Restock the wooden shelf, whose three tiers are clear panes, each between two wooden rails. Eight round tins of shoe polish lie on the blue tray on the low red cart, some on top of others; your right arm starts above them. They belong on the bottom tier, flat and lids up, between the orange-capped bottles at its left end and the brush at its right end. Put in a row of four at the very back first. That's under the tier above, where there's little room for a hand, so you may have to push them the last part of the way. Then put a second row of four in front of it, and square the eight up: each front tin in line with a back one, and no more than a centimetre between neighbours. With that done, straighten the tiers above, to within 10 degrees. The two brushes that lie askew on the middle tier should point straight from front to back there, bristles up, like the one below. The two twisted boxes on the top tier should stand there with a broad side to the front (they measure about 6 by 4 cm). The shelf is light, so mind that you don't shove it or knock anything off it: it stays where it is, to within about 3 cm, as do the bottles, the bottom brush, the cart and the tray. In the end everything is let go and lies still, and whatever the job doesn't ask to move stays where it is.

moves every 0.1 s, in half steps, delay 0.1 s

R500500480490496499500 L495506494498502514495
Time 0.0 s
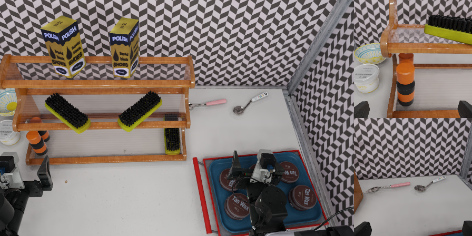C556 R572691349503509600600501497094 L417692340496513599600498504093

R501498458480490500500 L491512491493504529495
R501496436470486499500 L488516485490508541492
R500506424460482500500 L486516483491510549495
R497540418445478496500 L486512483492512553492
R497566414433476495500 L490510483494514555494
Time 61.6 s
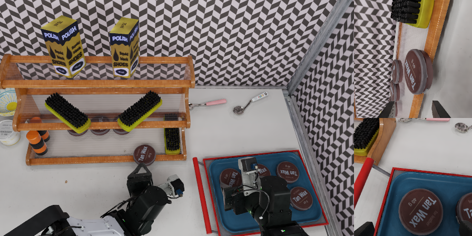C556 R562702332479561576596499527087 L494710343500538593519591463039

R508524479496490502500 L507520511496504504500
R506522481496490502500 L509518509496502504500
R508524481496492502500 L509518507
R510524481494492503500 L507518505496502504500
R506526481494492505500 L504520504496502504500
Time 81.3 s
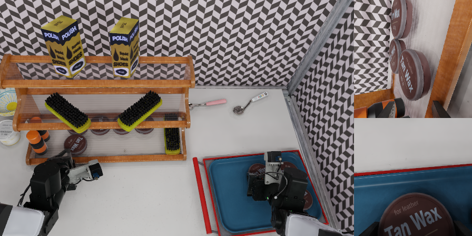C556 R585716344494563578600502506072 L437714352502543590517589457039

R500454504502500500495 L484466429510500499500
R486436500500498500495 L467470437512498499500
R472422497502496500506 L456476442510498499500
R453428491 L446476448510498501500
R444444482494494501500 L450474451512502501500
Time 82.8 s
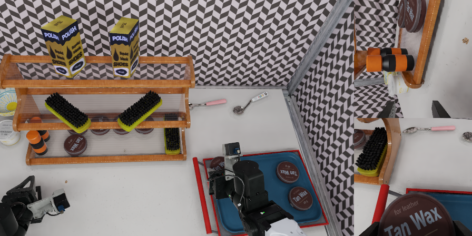C556 R548698340482561577598501521071 L420708329498537593519591464039

R436494487506506501500 L507498493
R437490493506506501500 L504496498
R435484497510506503500 L502494500
R432482499510506503500 L500494500
R430484502510504503500
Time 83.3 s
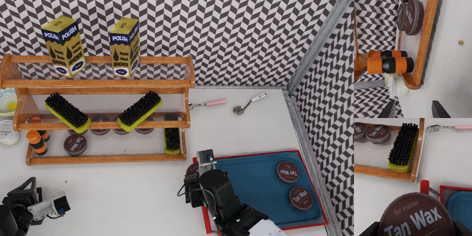C556 R532700335480561577597500525071 L421707328500536593518592464039

R430486506510506503500
R429486510511506505500
R427488512511504505500
R428490518511504505500
R428492524508504503500
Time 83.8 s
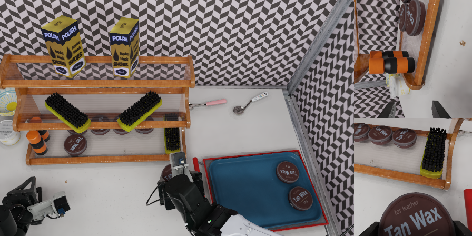C556 R515700334477559578596500528071 L421707328501536593517592465039

R429492528508504503500
R427494530508502503500
R429496528508502503500
R429500528508502503500
R427500528508502503500
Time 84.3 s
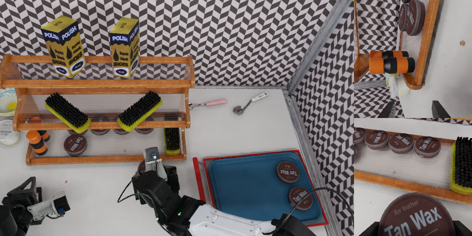C556 R498702339475556579595500530071 L421707328501536593517592465039

R427500528508500503500
R427500530508500501500
R427500528508500501500
R427502528508500501500
R428508526506500499500
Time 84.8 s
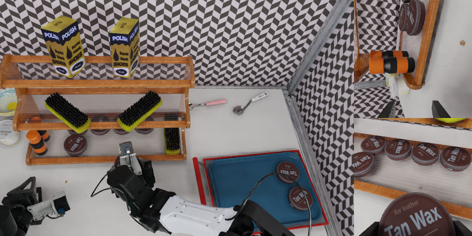C556 R483703343472554580594501533071 L421707328500536593517592465039

R435516527
R446520524504502498500
R462524518504502496500
R475526515501502494500
R481522514501502494500
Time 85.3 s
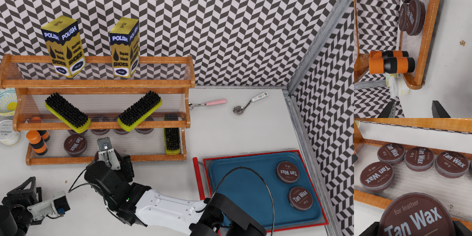C556 R468706348469551580594503535071 L421707328500536593517592465039

R485518514501502494500
R489516509501502494500
R493516507501502494500
R496514504501502494500
R498514504501504494500
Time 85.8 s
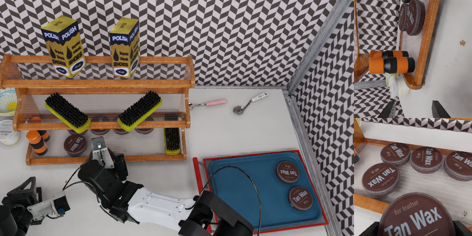C556 R463709350469550581594503535071 L421707328500536593517592465039

R497514506501504494500
R495514507501504494500
R496514504499502494500
R502514504499502494500
R506510501499502494500
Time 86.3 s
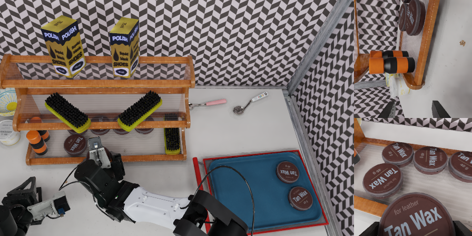C556 R461710351469550581594502535071 L421707328500536593517592465039

R506510501499502494500
R506508501499502494500
R506508501499502494500
R506508501499502494500
R506506501
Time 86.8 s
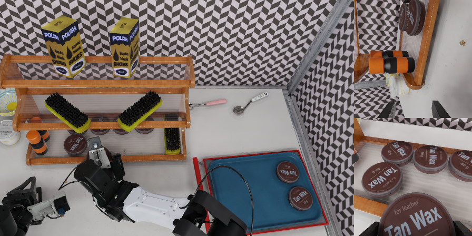C556 R461711351470551581594501534071 L421707328500536593517592465039

R504504502
hold
hold
hold
hold
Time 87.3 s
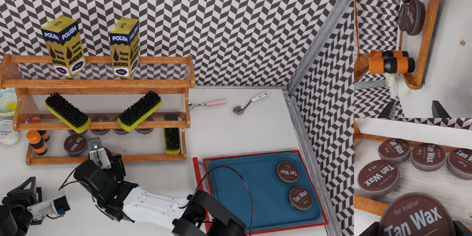C556 R462712351471551581594500534071 L421707328500536593517592465039

R495510513
R489520525
R487528530
R491530529
R499526524
R500518522
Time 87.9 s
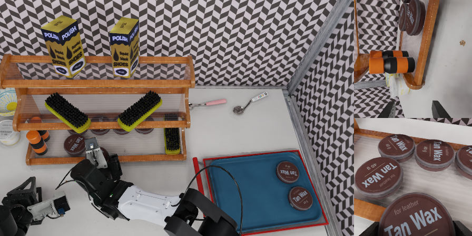C556 R459716354472552581594499534071 L421707328500536593517592465039

R500508516500500504514
R497502512501498506511
R499502508500498504518
R501502506500498504511
R507492493498498502506
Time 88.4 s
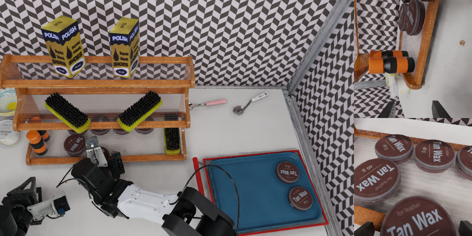C556 R459717355472551581594499533090 L421707328500536593517592465039

R512482483
R521464468
R528442459
R543424455501506506500
R558422458501510508500
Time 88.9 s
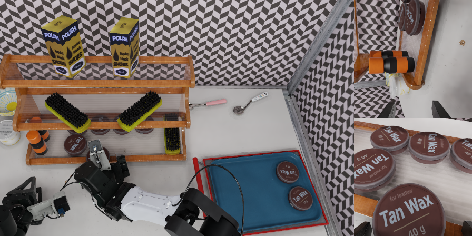C556 R462717352473553581594497534093 L421707328500536593517592465039

R578442463499514506500
R590462472496518502500
R596472474496520502500
R598474475496520502500
R600472475496520504500 L523504504
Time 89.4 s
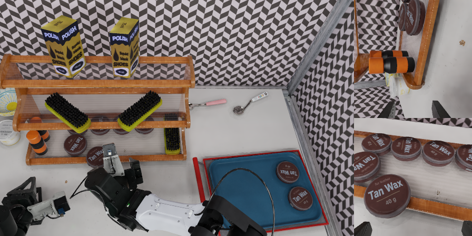C556 R475709345478553582596498527093 L421707328500536593518592465039

R600468477498520504500 L547506507500498500500
R603468481498522504500 L570508511
R605472481496522504500 L572500514504494500500
R605474481496522502500 L564490519508488499500
R606478476496522502500 L561482526510486499500
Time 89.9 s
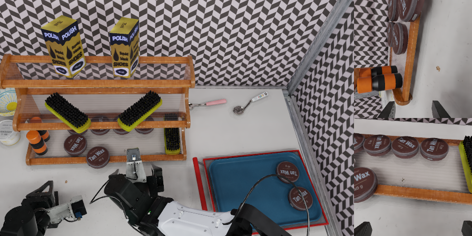C556 R491705340487554583599498517093 L433712328503541591515590459039

R608480476496522502500 L562480530512484499500
R608484474496522500500 L561484528510484499500
R608488474496522500500 L565490523508486499500
R608490474496522500500 L565492521508486497500
R610492474494522501500 L561498528504488498500
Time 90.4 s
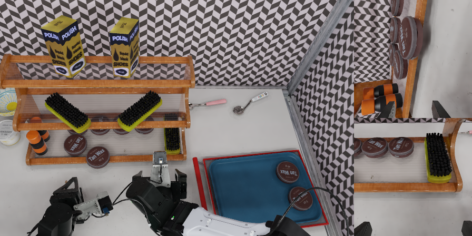C556 R508701336496554584600499506093 L449711331501538593516591462039

R612494474494522501500 L558504536502490500500
R610496474494522501500 L535506548498494500500
R612502472494522499500 L518508554496498500500
R610504472494522499500 L505508546494502501500
R610508472494522499500 L502508540494506501500
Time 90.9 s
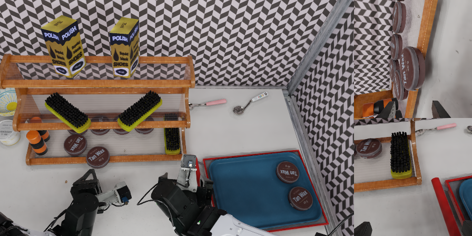C556 R525699333505556583600501494093 L458712339498538593518591463039

R610508472496522498500 L509508523496508500500
R610508472496522498500 L513506513496508502500
R608510472494522499500 L515502506498508502500
R607510470494522499500 L513498507500506502500
R605512468494520499500 L513496509
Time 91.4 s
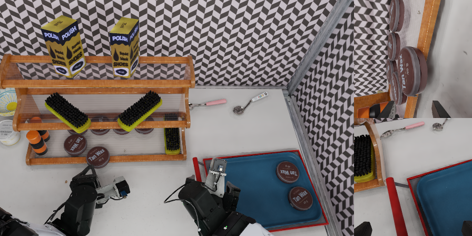C556 R544698330516557581598501480093 L457713341499540592518590461039

R603516467492520499500 L511496509
R599516467492518499500 L509496507
R595518468490516499500 L506498503
R593522464488514499500 L504500502
R591524464488512499500
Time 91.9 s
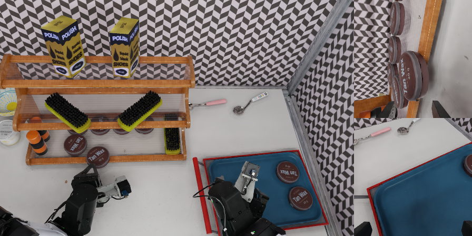C556 R563697327528556578594502465093 L458713342500540592517590461039

R589524464488510499500
R587526464488510499500
R583524465488508501500 L500496502
R579526465488508501500 L500496502
R577528467488508501496
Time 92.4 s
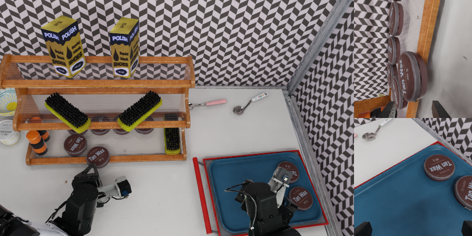C556 R582697323539557572587502452093 L458713342500540592516590460039

R573532470488508503500
R568538475488508503500
R556536482492508505500
R539532490496504504500
R530530495498502504500
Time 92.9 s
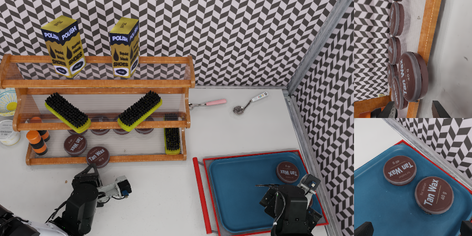C556 R598699319547561564581499441090 L458713343501540592516590460039

R524528495500502504500
R520524496500502504500
R516522496502502504500
R511520495502502504500
R505520493
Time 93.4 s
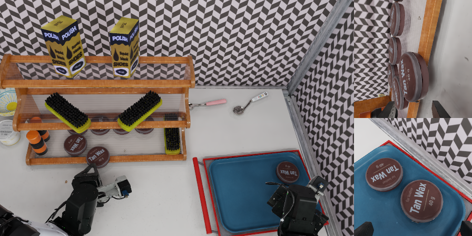C556 R605702318551561560577499436090 L458713343501540592517590461039

R505520493
R507520493500500504500
R511522493500502504500
R507522493
R503518494
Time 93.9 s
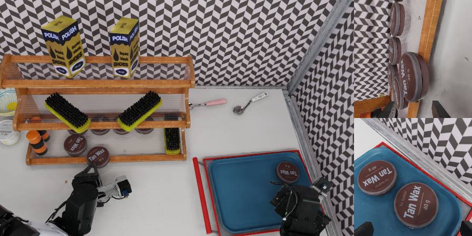C556 R607703318552561559575499434090 L458713343501540592517590461039

R497516494
R495514492
R495516492
R495516492
R495512492
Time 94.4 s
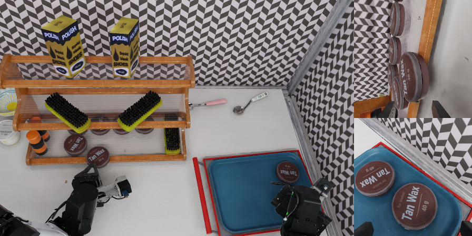C556 R608704318553561559575500434090 L458713343501540592517590461039

R496504498
hold
hold
hold
hold
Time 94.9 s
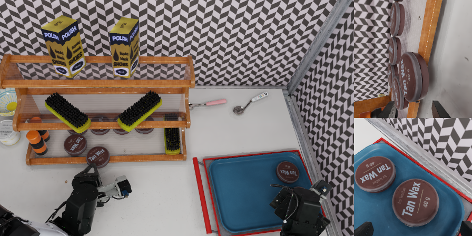C556 R608706318551562560576501435090 L458713343501540592517590461039

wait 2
R511514509 L499504512498494500500
R518528520 L496508523494486503500
R526540531 L498510536494490503500
R524538540 L494520537490494505500
R520526540 L488526534489498505500
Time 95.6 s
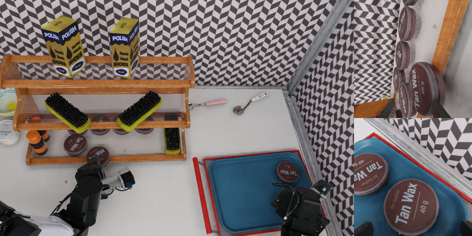C556 R610711319551564557575499434090 L460710348499537593519591464039

R518512540510498497500 L484524538489498505500
R516506536508498497500 L486522540489500505500
R515508531506498497500 L490524539490502505500
R511502525506498497495 L490526533491502507500
R506494521506498499495 L491530525491502507500
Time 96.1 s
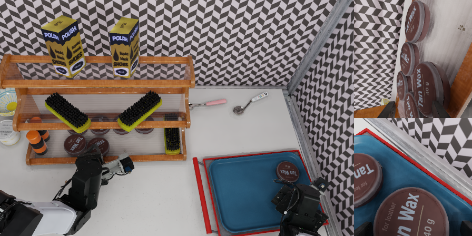C556 R613716323551564557575499434090 L458709357497538593522591464039

R504490518506498499492 L493532511489502507500
R502494514504500500492 L494532501489502507500
R501494512502500500492 L497526474489502507500
R501496510502500500492 L501516454493502507500
R501496510500500500492 L500512430493502507500
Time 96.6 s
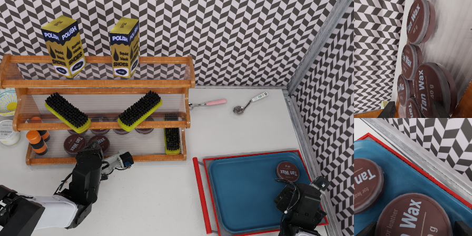C556 R614716325551562559575501434077 L457710361496538592522591464039

R501494508500500500492 L498504412493500507500
R501474506500500500492 L487494413498500504500
R498454502500500500495 L471484421
R484432500500492500495 L450486431504498502500
R471422495502486500506 L441486440
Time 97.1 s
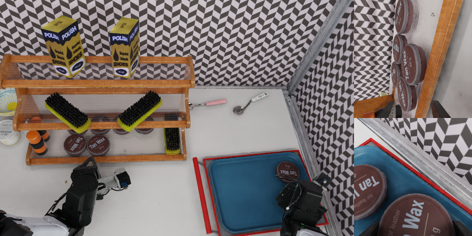C556 R615712326551562559575501434071 L456710345498541591518590460039

R451430491498480500500 L436488447506502501500
R436446487492474501500 L434488451506504501500
R422462488488474501500 L443488454506508501500
R416472489490474501500 L455488457506510501500
R413486491492478499500 L468490465506510501500
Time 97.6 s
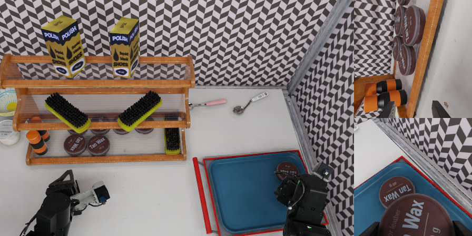C556 R605697328543559568584502445071 L442709334496539592519591463039

R417494491496484498500 L477492470506510503500
R421496493500490496500 L490496481504508504500
R423494496504492498500 L497498488502508504500
R427490498506496497500 L501498494502506502500
R432490499508496497500 L499500492
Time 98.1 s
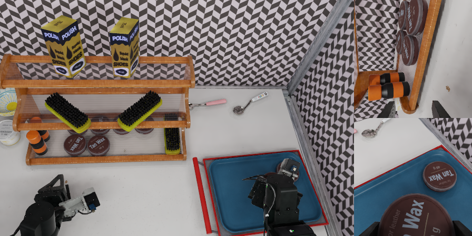C556 R586697328531561573592500460071 L439708331499536593519592465039

R432492501508498497500 L499502490
R430490504508498497500 L497504490
R428488506510498497500 L497504492
R428484508510498497500 L498500496
R430484508512496499500
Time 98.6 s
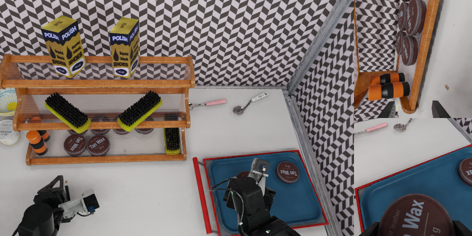C556 R566697329523559577596499472071 L439708330500536593518592465039

R431484510512496499500
R429484510512496501500
R425482512514496500500
R421480515514494500500
R421482515514494500500
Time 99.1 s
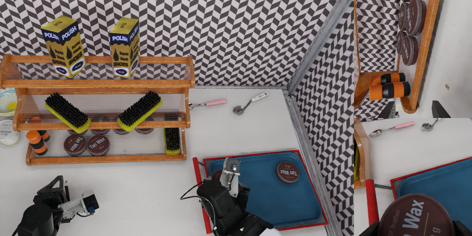C556 R549698330515557580598498483071 L438708330500536593517592465039

R421482515514494500500
R421482513514494502500
R421484515514492502500
R421484515514492502500
R420486519514490502500
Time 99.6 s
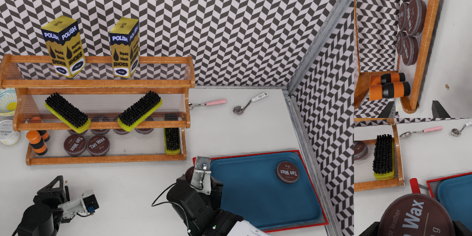C556 R531698332507554584600499493071 L438708330500536593517592465039

R418488521514488500500
R416490525514484500500
R416492527516482500500
R415494531516478502500
R411496534516476502500
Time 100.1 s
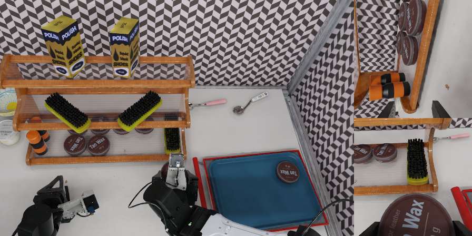C556 R515699336498550587600499503071 L438708330500536593517592465039

R405498534517472504500
R401496535517470504500
R401498535517468506500
R401496535517468506500
R405500532515472508500
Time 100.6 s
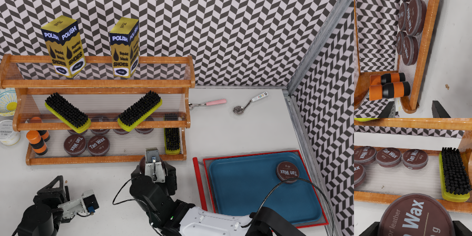C556 R501703342485545588598498517071 L438708330500536593517592465039

R417502531515476506500
R432502525513482507500
R448504522509486505500
R460502518507490505500
R466502516507494505500
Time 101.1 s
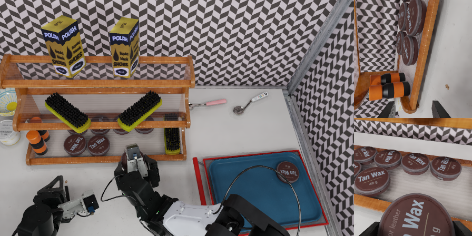C556 R487707348473540588595499530071 L438708330500536593517592465039

R473504513507496505500
R477506511504496504500
R485502508
R485500510
R485500510
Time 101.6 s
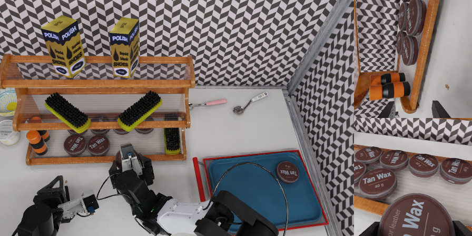C556 R482709350470538587594499533071 L438708330500536593517592465039

R483506510
R485508508
R491504507
R494498505
R494494505
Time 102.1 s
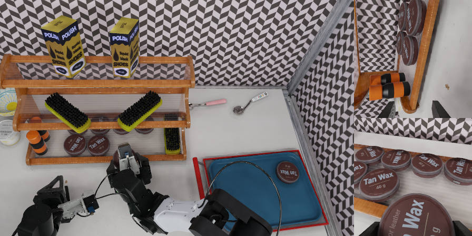C556 R480711351469538587594499533071 L438708330500536593517592465039

R494494503
R494494503
R496496502
hold
hold
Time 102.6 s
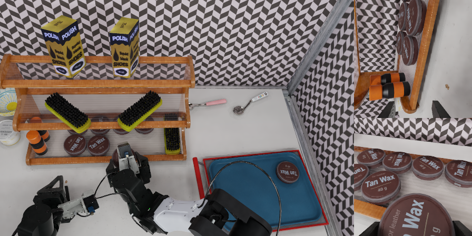C556 R480710352469537587594500534071 L438708330500536593517592465039

hold
hold
hold
R494514515496500498500
R489526527494500497500
R485536532492500497500
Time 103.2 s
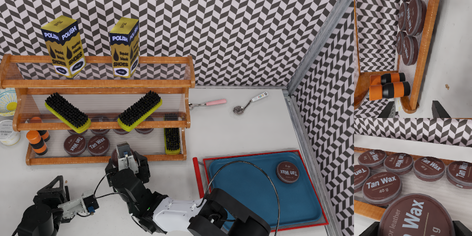C556 R479710352468536588594500534071 L438708330500536593517592465039

R497546530489500493500
R504546520489500493500
R505542511491500493500
R505530506493500495514
R504520502494502497511
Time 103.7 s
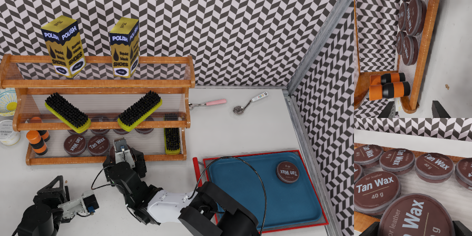C556 R476716358468539586594501535073 L438708330500536593517592465039

R506510499496502496518
R510510497496502496510
R516504484493502495506
R521494472493502495500
R529478455493502495500
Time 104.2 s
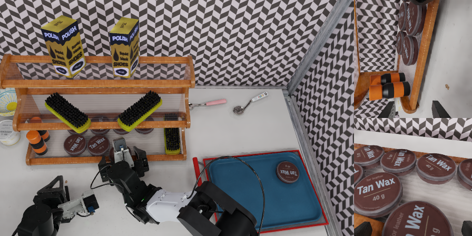C556 R475716358468539586594501535092 L438708330500536593517592465039

R538456444496504496500
R550442442496508498500
R563442447496514500500
R583462453492520497500
R596480455489524495500
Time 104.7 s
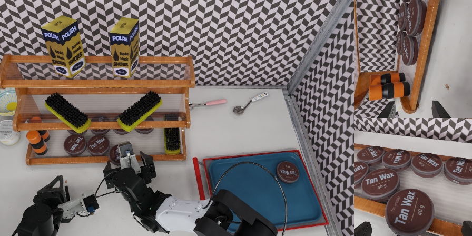C556 R481709351468540586594501534092 L438708330500536593517592465039

R600488455487524493500
R602488455487524493500
R602486455487526493500 L525502503
R604486457489526493500 L547504507
R608490456489526493500 L570508511498498502500
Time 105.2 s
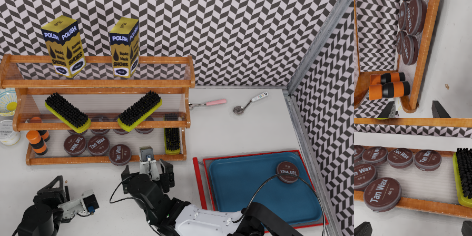C556 R497703343479545587598502522092 L440708330500536593517592465039

R612494458487526491500 L578506516
R615498461487526491500 L572504518502490500500
R617498465487528493500 L568506517502488500500
R622504471487528491500 L566508515500486500500
R622508473487528491500 L568506515500486500500
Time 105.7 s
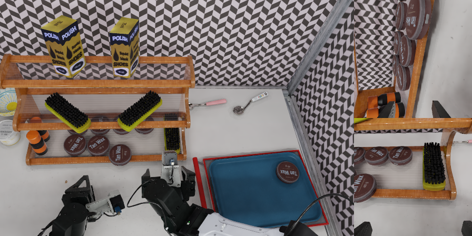C556 R512699338489548587599503510092 L457709332502536593516592464039

R622510479489526491500 L568508515500488502500
R623514481489524491500 L566512513498488502500
R621516483489524491500 L562518519496490504500
R615516485489522493500 L559516528496492504500
R607516486487518493500 L539518540494496505500
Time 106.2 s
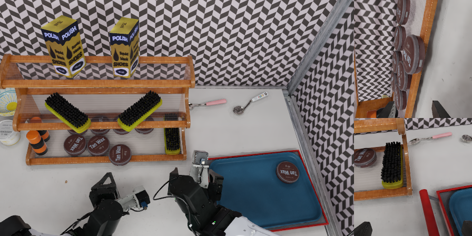C556 R530698337501551586600503497092 L471710335500536593518592465039

R605518487487516495500 L519520548492500505500
R603520485485514494500 L505518542492504503500
R601522483485514494500 L502516538492506503500
R597522481485512494500 L506514521492508505500
R597522481485512494500 L513512513495508507500
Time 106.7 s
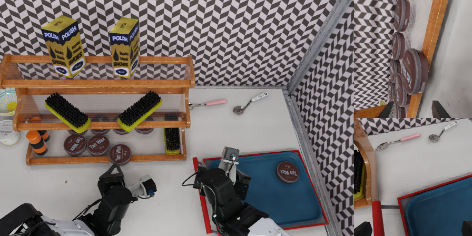C556 R551697339514553584598504482092 L475712343499538593520591463039

R594524480485512496500 L515510504497506506500
R593524482485510496500 L511510505497506506500
R590524480483510496500 L511508505497504506500
R588524480484510498500 L511506505498504504500
R584522481484510498500 L508506503
